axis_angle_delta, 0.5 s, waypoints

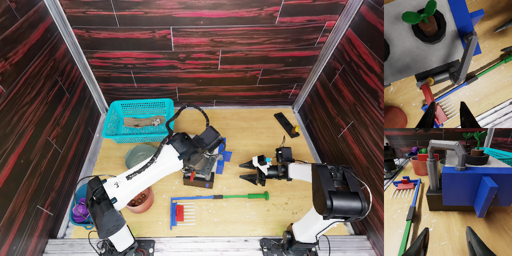R 275 -158 98, 13 97 -20, 99 -14 0, 45. L 247 18 208, 32 -19 -93, -48 -88 2, 32. Camera -117 52 882, 63 0 -78, -1 -100 -1

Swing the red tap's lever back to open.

right position: 0.0 0.0 0.0; rotation: 0.79 -0.34 0.50 0.1; gripper: 4.6
left position: -2.6 4.7 -3.3; rotation: 0.10 0.11 0.99 19.1; gripper: 3.2
